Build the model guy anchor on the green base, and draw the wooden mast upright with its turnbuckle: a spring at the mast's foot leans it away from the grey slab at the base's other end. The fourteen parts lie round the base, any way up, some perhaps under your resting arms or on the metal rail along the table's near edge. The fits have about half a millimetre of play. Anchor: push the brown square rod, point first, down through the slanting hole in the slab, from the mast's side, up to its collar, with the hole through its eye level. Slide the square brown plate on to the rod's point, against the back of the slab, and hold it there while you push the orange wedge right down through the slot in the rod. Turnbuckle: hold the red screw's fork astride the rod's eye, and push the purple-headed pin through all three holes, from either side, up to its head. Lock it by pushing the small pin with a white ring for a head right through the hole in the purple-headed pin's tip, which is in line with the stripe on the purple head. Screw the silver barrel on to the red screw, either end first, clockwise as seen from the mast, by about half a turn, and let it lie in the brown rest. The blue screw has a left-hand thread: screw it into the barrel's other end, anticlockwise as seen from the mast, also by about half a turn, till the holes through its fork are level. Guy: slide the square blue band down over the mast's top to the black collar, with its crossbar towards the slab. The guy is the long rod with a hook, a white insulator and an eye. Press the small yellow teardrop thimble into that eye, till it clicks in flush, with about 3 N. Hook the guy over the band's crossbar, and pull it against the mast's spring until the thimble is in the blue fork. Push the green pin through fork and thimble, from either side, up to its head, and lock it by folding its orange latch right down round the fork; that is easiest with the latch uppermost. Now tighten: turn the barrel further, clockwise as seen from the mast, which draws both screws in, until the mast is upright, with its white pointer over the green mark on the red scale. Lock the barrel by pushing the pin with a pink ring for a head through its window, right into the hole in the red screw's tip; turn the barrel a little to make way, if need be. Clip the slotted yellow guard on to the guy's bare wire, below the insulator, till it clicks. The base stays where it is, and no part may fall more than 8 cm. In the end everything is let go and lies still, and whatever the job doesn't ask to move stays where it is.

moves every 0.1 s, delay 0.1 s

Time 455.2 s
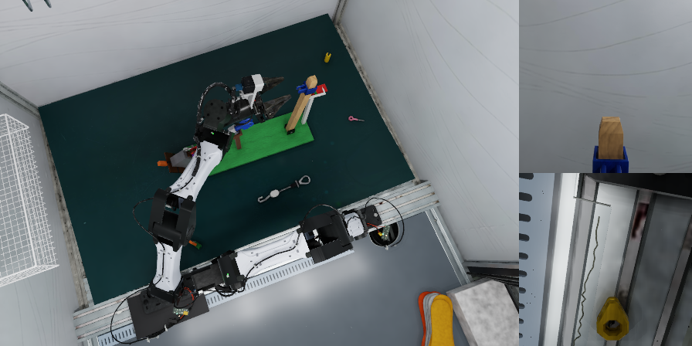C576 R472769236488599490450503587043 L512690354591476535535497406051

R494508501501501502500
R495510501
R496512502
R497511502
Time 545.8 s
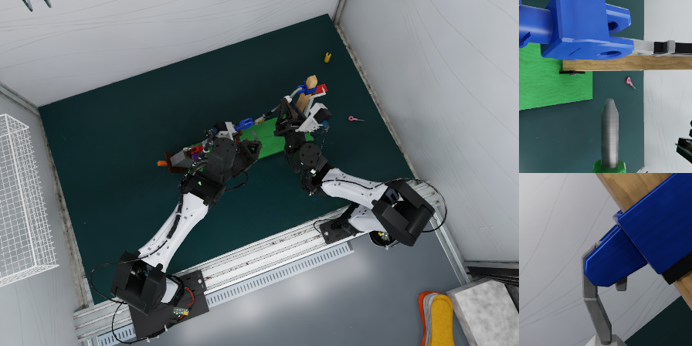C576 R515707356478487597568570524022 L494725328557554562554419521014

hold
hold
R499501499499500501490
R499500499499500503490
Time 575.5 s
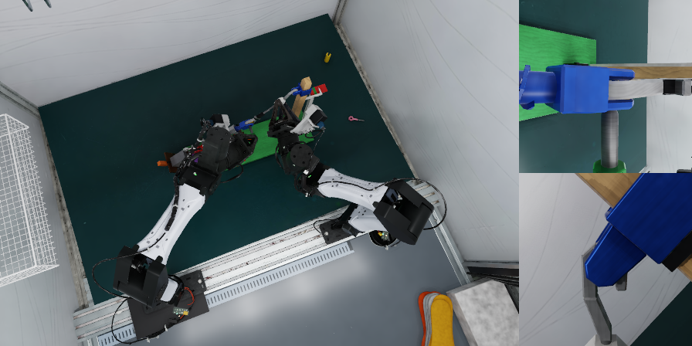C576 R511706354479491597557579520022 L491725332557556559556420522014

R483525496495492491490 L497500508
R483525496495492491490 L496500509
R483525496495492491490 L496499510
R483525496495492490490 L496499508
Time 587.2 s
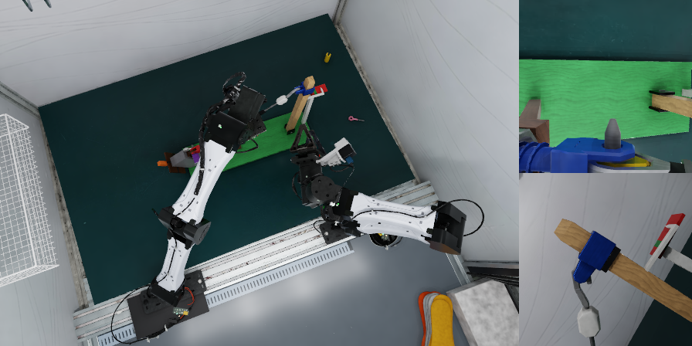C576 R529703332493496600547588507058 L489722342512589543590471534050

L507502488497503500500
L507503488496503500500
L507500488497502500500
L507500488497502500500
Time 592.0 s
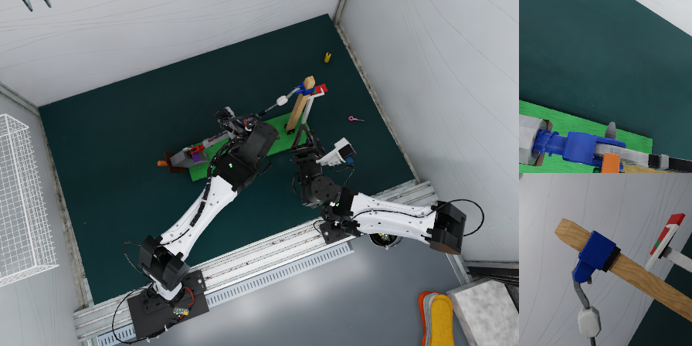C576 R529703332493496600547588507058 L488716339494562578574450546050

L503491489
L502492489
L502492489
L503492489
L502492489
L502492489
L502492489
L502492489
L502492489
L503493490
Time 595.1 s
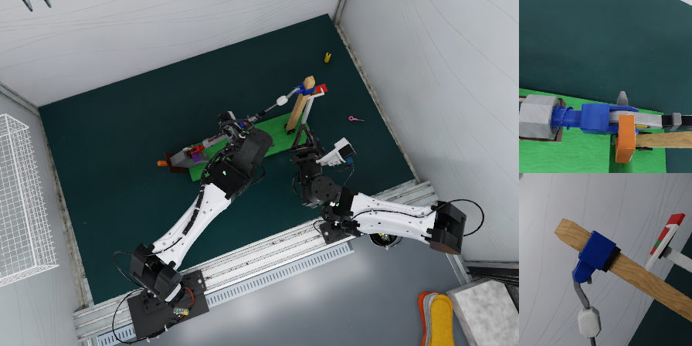C576 R529703332493496600547588507058 L487717334501565576583457536050

L502493504503503500500
L501493504503502500500
L501492504503502499500
L501492504503502499500
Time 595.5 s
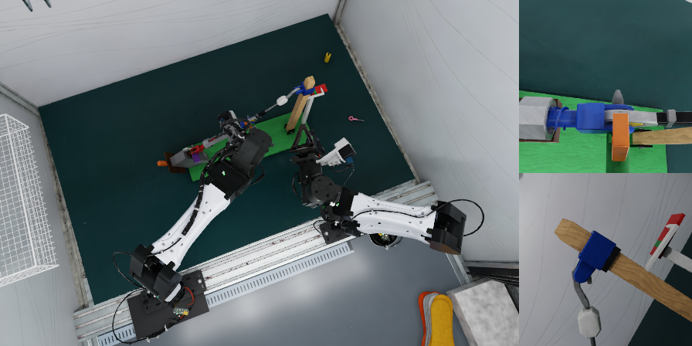C576 R529703332493496600547588507058 L488717334502565576584458534050

L500492504503501499500
L500492504503501499500
L500492504503501499500
L500492504503501499500
L500492504503501499500
L499492504503501499500
L499492504503501500500
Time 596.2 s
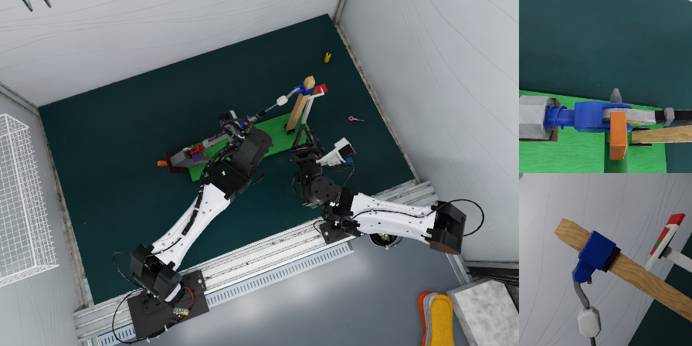C576 R529703332493496600547588507058 L488717334503565576584457533050

L499492504
L499493503
L499493503
L499493503
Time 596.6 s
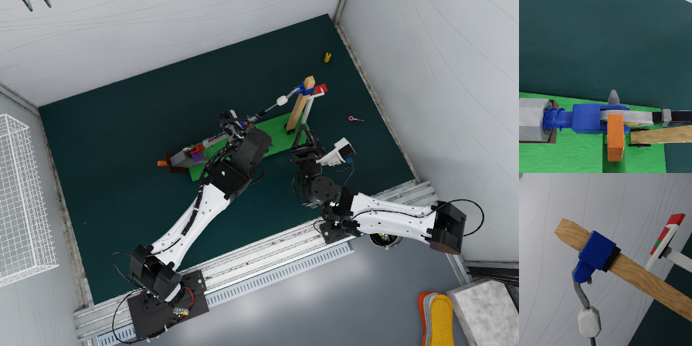C576 R529703332493496600547588507058 L488717334503565576585458532050

L499493503
L499493503
L500493503
L500494503
L500495502
L500495502
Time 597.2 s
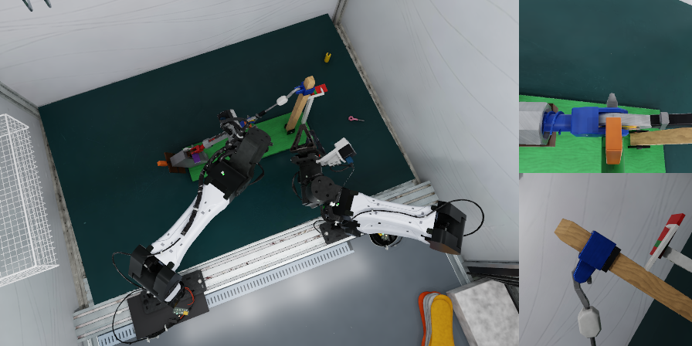C576 R529703332493496600547588507058 L488716334503564577585457532050

L500496502
L500494502502499498500
L500492502503499498500
L500493502502499498500
L500495502
L500499501
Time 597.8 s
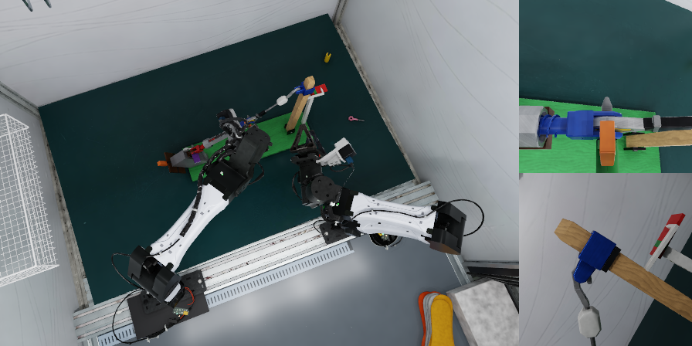C576 R529703332493496600547588507058 L488715334504563578584456531050

L500501500500499500500
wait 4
L500501500500499500460
L500501500500499500460
L500501501500499500476
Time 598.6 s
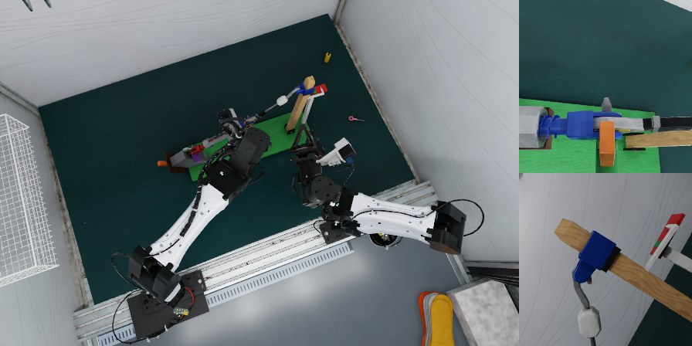C576 R529703332493496600547588507058 L488715334504563578584456531021

hold
hold
hold
hold
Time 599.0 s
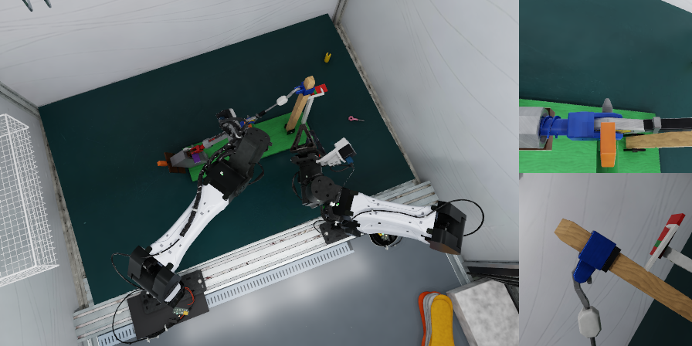C576 R529703332493496600547588507058 L488715335504563578584456532005

hold
L500502503
L499502506
L499502507
L498503509
L498503512
L499503512
L500504513
L501506513
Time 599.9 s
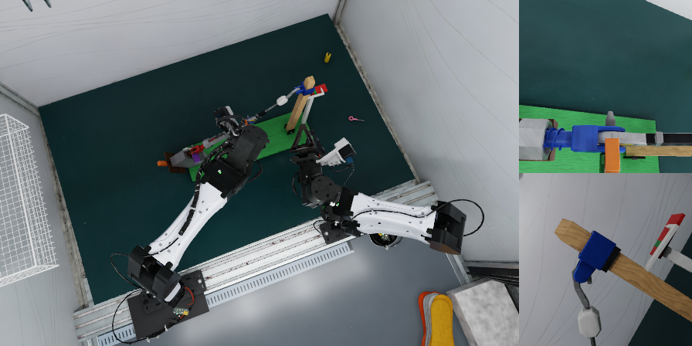C576 R529703332493496600547588507058 L486714336503562579583455533005

L501507512498502501500
L501506512498503501500
L501505512498503501500
L500506510498503501500
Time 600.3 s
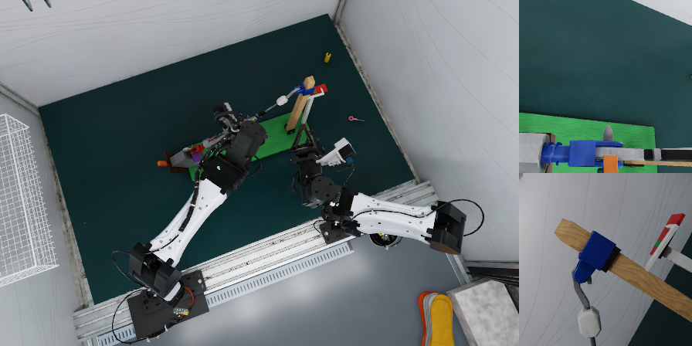C576 R529703332493496600547588507058 L485713339502561579583454533005

L500508510498503501500
L500509510497503502500
L501509511497503502500
L502510511497503502500
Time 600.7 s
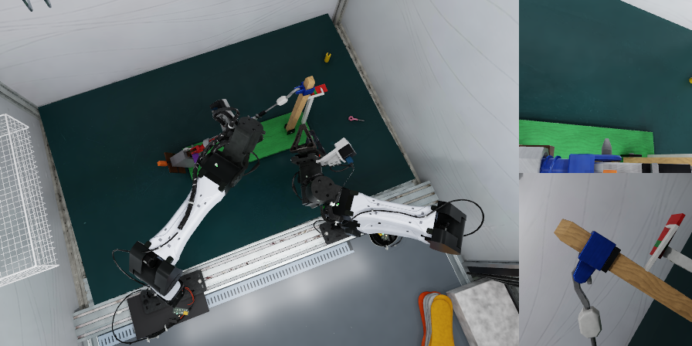C576 R529703332493496600547588507058 L484712341503561579583454533005

L502514510497503502500
L502515508497503502500
L502515509497503501500
L503515511497503501500
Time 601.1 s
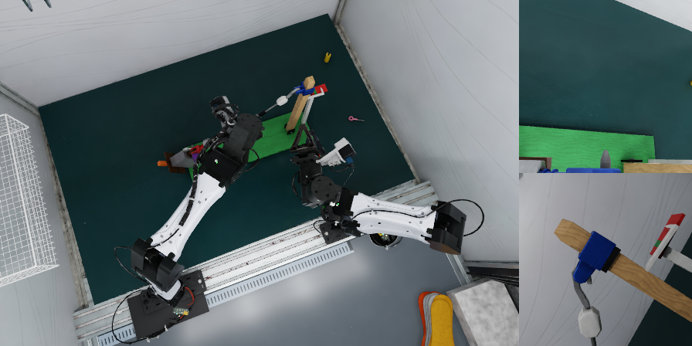C576 R529703332493496600547588507058 L484713343502561579583455533005

L504514511498503501500
L505515509498502501500
L506515507498503501500
L506517506498503501500
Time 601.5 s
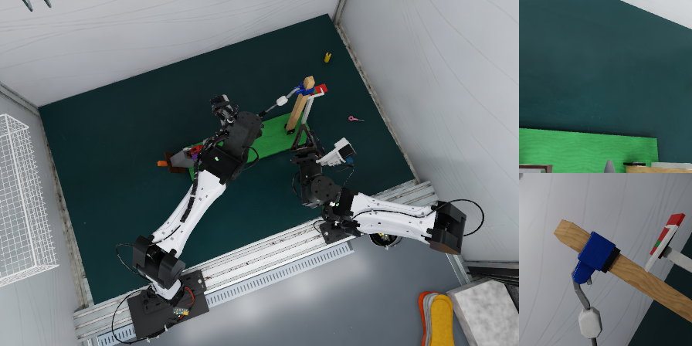C576 R529703332493496600547588507058 L484714344502561579583455533005

L507520506498503501500
L507523505498503501500
L507526504497503501500
L507528503496503502500
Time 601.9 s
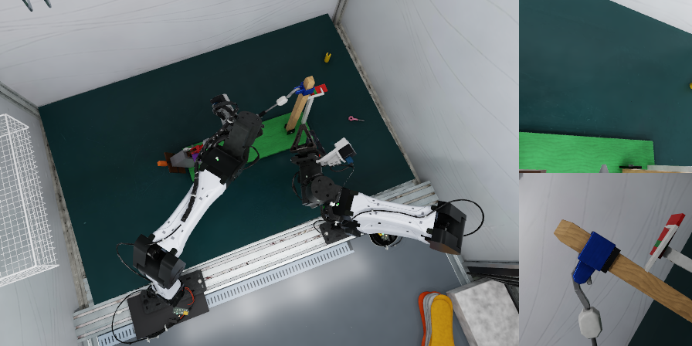C576 R529703332493496600547588507058 L484714345503560580583454532005

L507528503496503502500
L506528502496503502500
L505527502495502502500
L505526501495502503500
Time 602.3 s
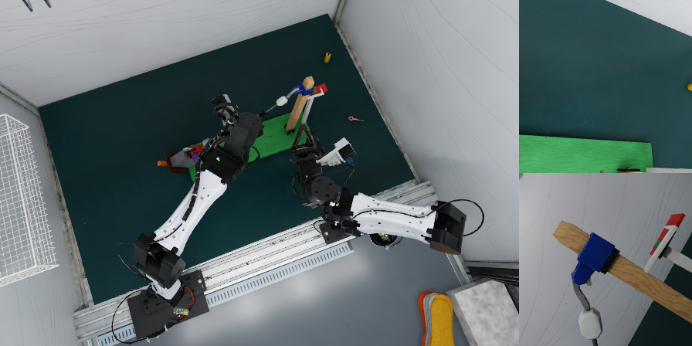C576 R529703332493496600547588507058 L485715346503559581582452531005

L504525500495502503500
L504525500495502503500
L503525501494502503500
L503525501494502503500
L503525500494502503500
L504525500495502503500
L504525500495502503500
L503525500494502503500
L502525500494502503500
L502525500494502503500
L503525500494502503500
L504525500494502503500
L504525500494502503500
L503525500494502503500
L503525500494502503500
L503525500494502503500
L504525500494502503500
L504525500494502503500
L503523499495502503500
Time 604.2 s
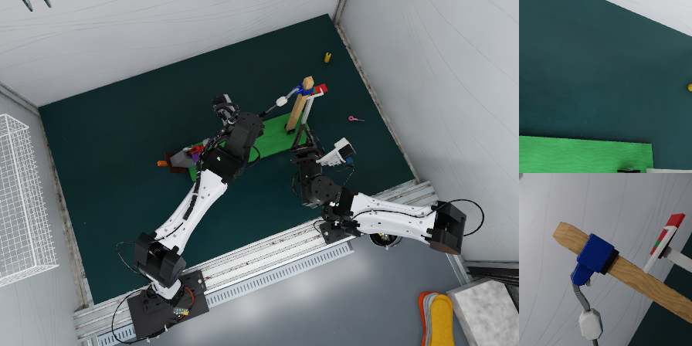C576 R529703332493496600547588507058 L485716346503559581582452531005

L502522499494502503500
L502522499494502503500
L502523499494502503500
L500507499496502502500
L497492499497501501500
L495477500499501501500
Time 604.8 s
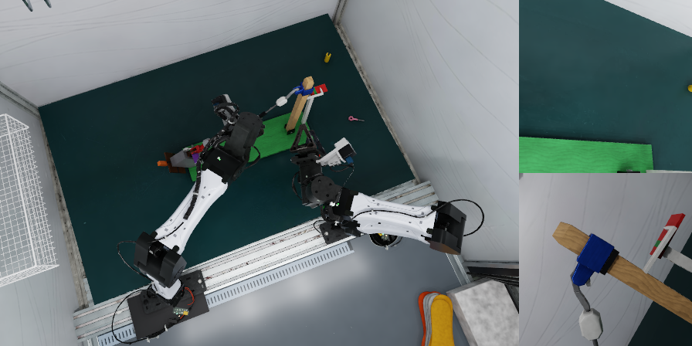C576 R529703332493496600547588507058 L485716346503559581582452532005

L492464501500500500500
L498477492
L503495484
L507511478497501502500
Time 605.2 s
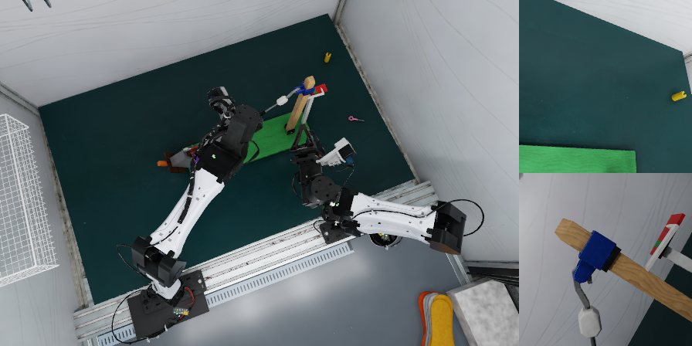C576 R529703332493496600547588507058 L484706347503557582581450531005

L504508481
L504497483
L502488486503499498500
L502488486503499498500
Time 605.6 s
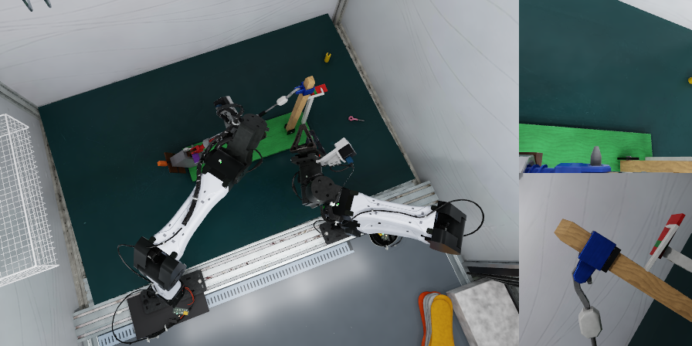C576 R529703332493496600547588507058 L486712342502561579583455532005

L504490487503500498500
L504491488502500498500
L503492489
L503492489503500498500
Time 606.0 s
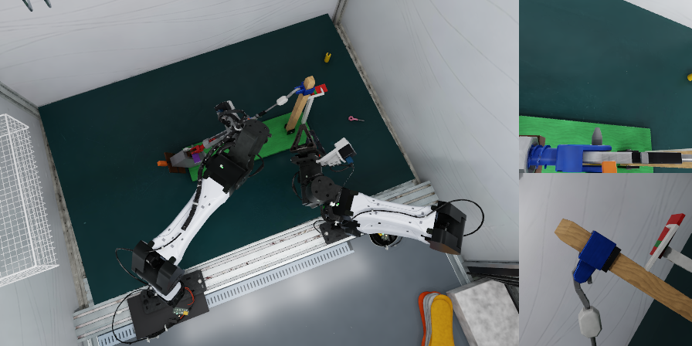C576 R529703332493496600547588507058 L487712339502561579583455532005

L502491489503499498500
L501489492503499498500
L500486496503499498500
L498486497503499498500
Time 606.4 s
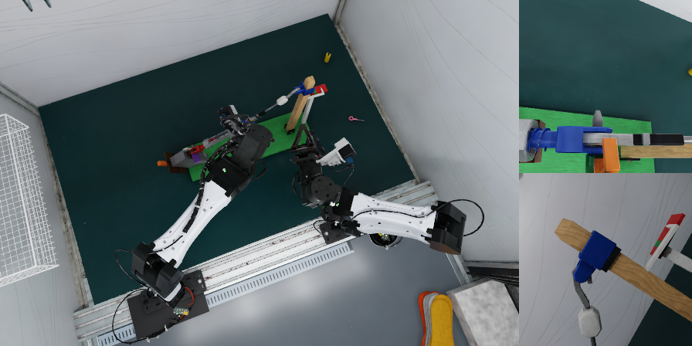C576 R529703332493496600547588507058 L489714337502561579583455532005

L498487497503499498500
L498487497503500498500
L498487497503500498500
L498487497503500498500
L498487497503500498500
L498487497503500498500
L498487497503500498500
L498487497503500498500
L498487497503500498500
L499488498503500498500
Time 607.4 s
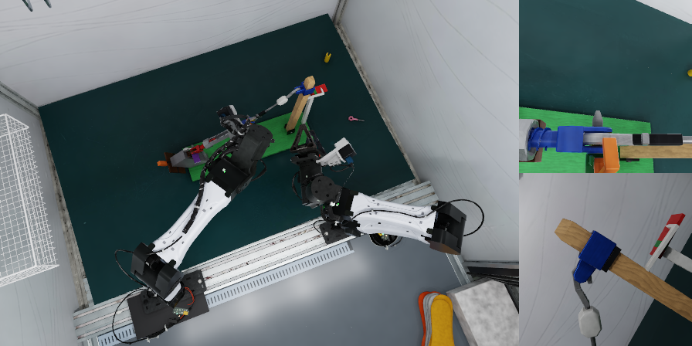C576 R529703332493496600547588507058 L488713337502561580583454532005

L499493499
hold
L500503500
L500503500
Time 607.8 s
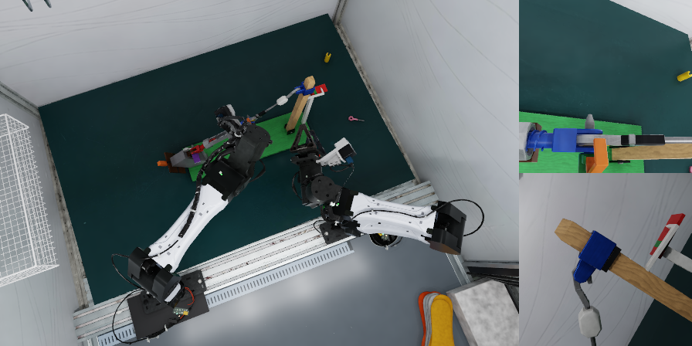C576 R529703332493496600547588507058 L488709336503558581582452531005

L500503500
L501503500
L500503501
L500503501
L500503501
L500503500
L501503500
L500503500
L500502501
L500502500
L500502500
L501502500
L502505500498500501500
L503508499498501502500
L504511499497501502500
L506513498496501503500
L506516498495502503500
L506518498495502503500
L505517499495501503500
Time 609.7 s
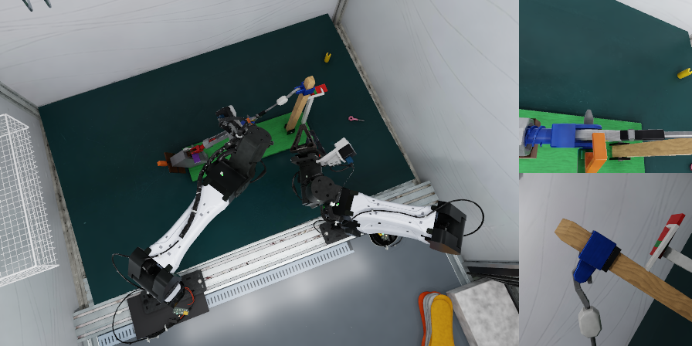C576 R529703332493496600547588507058 L489710336504559581582452531005

L505517499495501503500
L504517499495501503500
L504516500496501503500
L504516500496501503500
L504516500496501503500
L504516501496501503500
L503516501496501503500
L503516501496501503500
L503516501496501503500
L503516501496501503500
L503516501496501503500
L503516501496501503500
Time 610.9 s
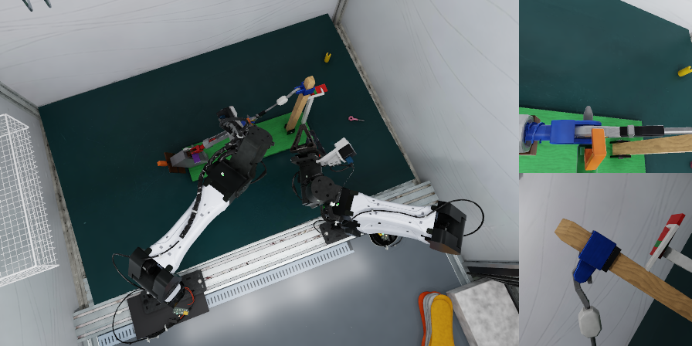C576 R529703332493496600547588507058 L489710335504559581583453531005

L503513500496501502500
L502507499
hold
L502496499
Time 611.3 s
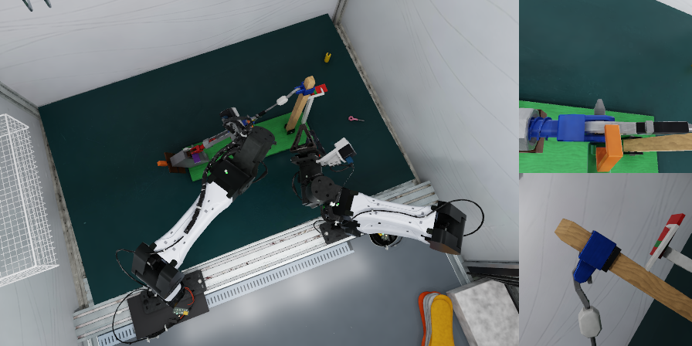C576 R529703332493496600547588507058 L489715336502562578584456532005

L502496499
L502496500
L502496500
L502496500
L502496500
L502496500
L502496500
L502496500
L501495500
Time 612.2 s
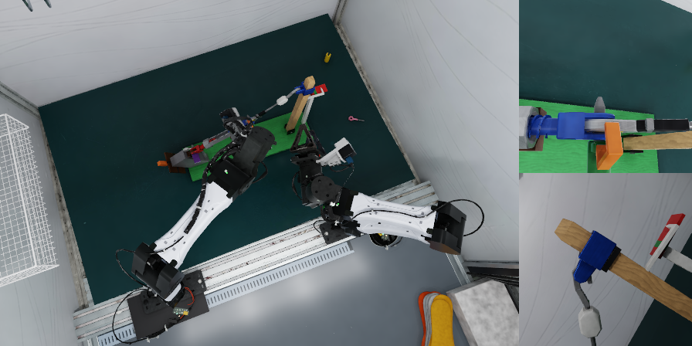C576 R529703332493496600547588507058 L490715335503563578584456532005

L501496500
L500497500
L500498500
L500498500
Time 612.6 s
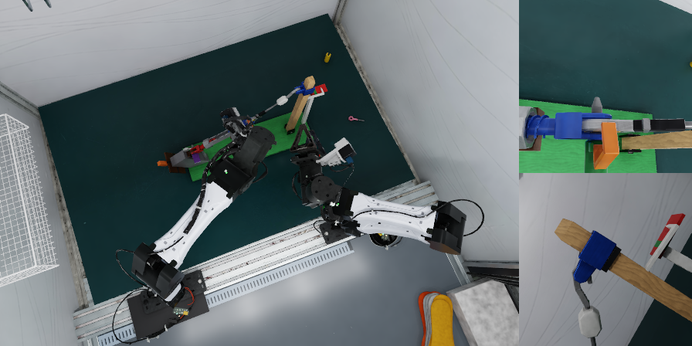C576 R529703332493496600547588507058 L490715335503563578584456532005

L499498503
L497499505
L496499507
L496500508501499500500
L495501510
L494501511
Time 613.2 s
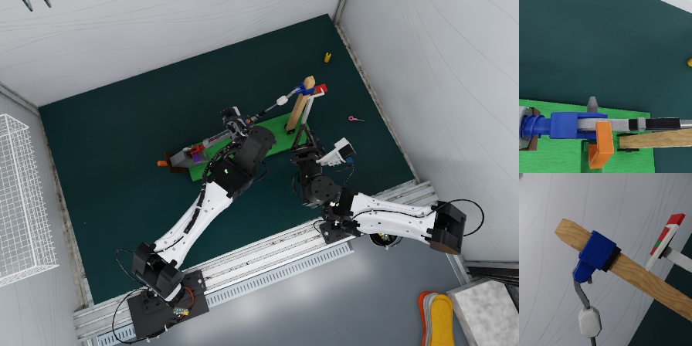C576 R529703332493496600547588507058 L490715336504563578584456531005

L493500513
L494497514
L495496513
L494496512
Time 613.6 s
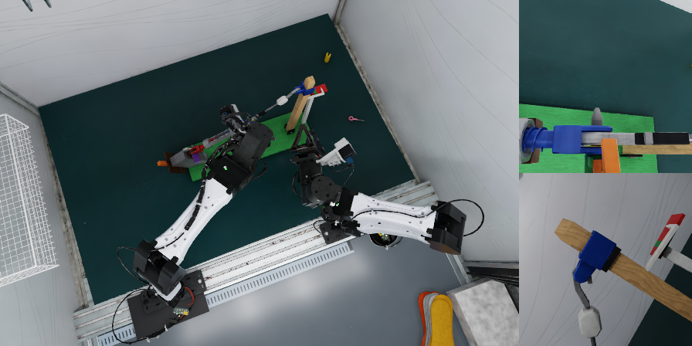C576 R529703332493496600547588507058 L489715338504563578584456532004

L493497512
L493498512
L493499512
L492500512
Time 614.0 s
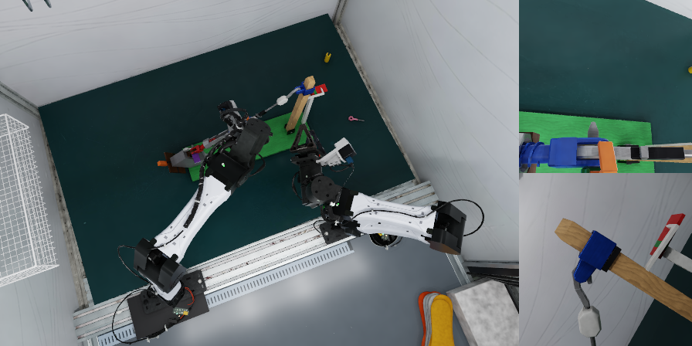C576 R529703332493496600547588507058 L488714340504562578584455531004

L492500512
L493503512500499501500
L494506511
L494508510
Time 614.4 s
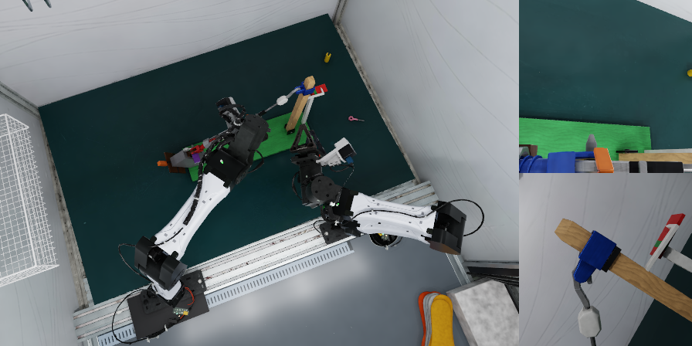C576 R529703332493496600547588507058 L488714342504562578584455531004

L493510508498499502500
L493511508
L494513508
L495515506497500502500
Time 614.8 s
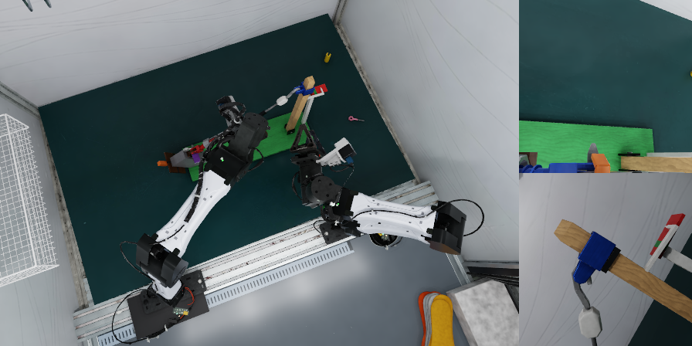C576 R529703332493496600547588507058 L487715343504563578584456531004

L496516505497500502500
L496518504496500502500
L496516504497500502500
L496517502496500502500
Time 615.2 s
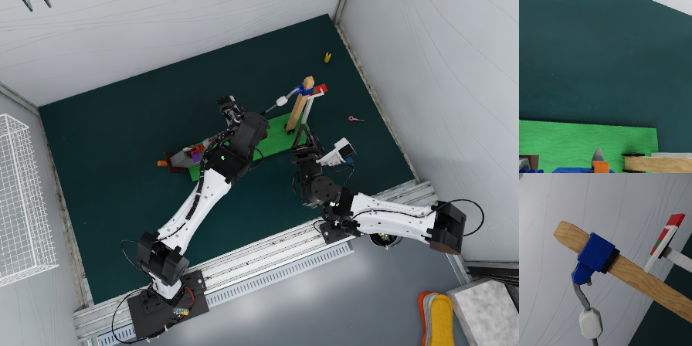C576 R529703332493496600547588507058 L487717344504564577585457532004

L496519501496500502500
L496521501495500502500
L496522500495500502500
L497524499494501502500
L497527498493501503500
L498530497493501503500
L497530497493501503500
L498533496492501504500
L499535495491501504500
L499537494490502504500
L499538494490502504500
L498537494490501504500
L499537494490502505500
L498537494490501505500
L498537494490501504500
L498537494490501504500
L497537494490501504500
L497537494490501504500
L497537494490501504500
L498537494490501504500
L498537494490501504500
L499535494491501504500
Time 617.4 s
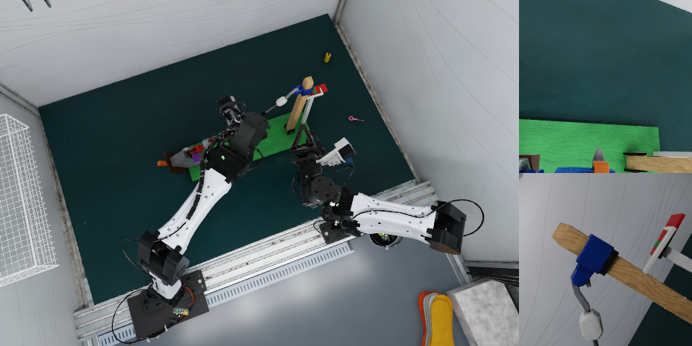C576 R529703332493496600547588507058 L487717344504564577585457532004

L499535494491501504500
L499518497495501502500
L500500500500500500500
L499490501
L498481501
L496473502
L495468501
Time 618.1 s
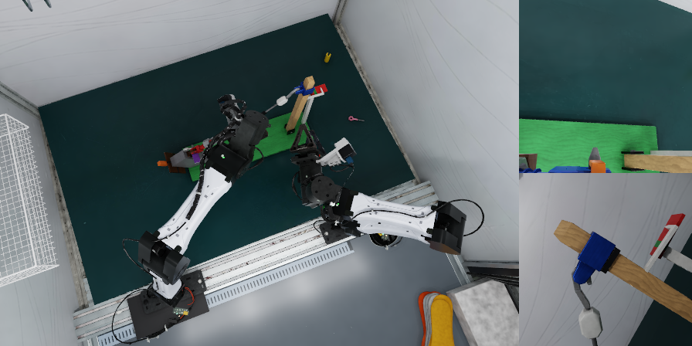C576 R529703332493496600547588507058 L488715344504565576585457531004

L496475494
L497484489
L498493485
L497491488
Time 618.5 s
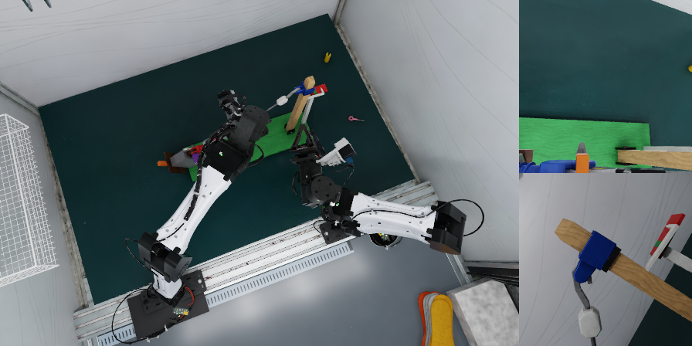C576 R529703332493496600547588507058 L488711343505566575585458531004

L497486487503498499500
L496479488505497498500
L495476488506497498500
L495474488506497498500
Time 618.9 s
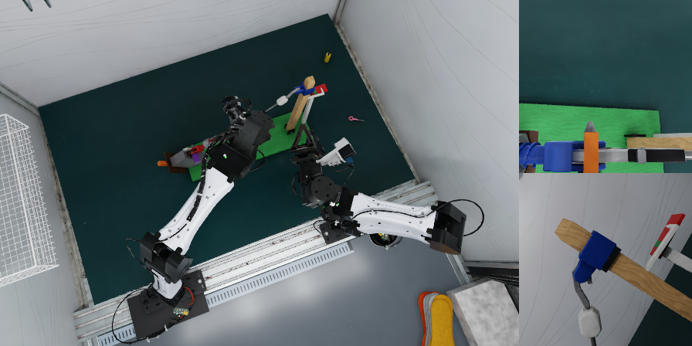C576 R529703332493496600547588507058 L490715340504569572587461532004

L495473488507496497500
L494474489507496497500
L493475492506496497500
L492475496507496497500
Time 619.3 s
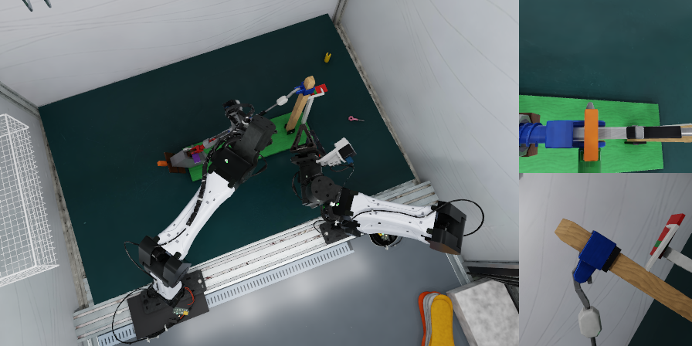C576 R529703332493496600547588507058 L491714337505569572587461531004

L492475498507496498500
L492475498507496498500
L492475498507497497500
L493475497506497497500
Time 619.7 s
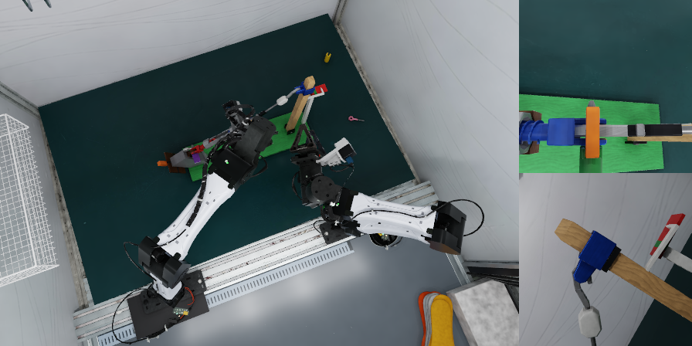C576 R529703332493496600547588507058 L491714337504569572587462532004

L493475497506497497500
L493474498507497497500
L493474498507497497500
L493474498507497497500
L493474498507497497500
L493474498507497497500
L494477498506497497500
L496484500504498498500
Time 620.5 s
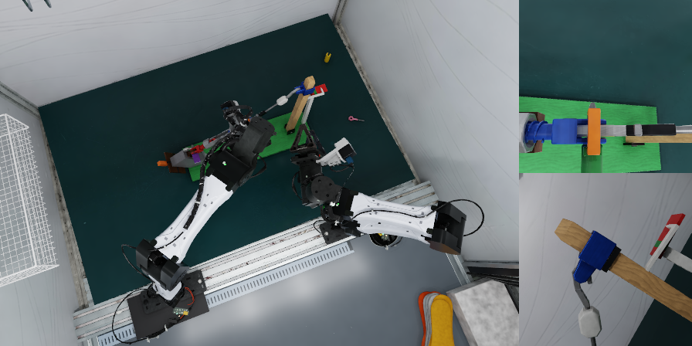C576 R529703332493496600547588507058 L489711336504567574586460532004

L499494501
L501501502
L501502503
L501502502
L501502502
L501502502
L501502502
L501502502
L501502502
L501502502
L501502502
L501502502
L501502502
L502502502
L501501502
L490506502501500508540
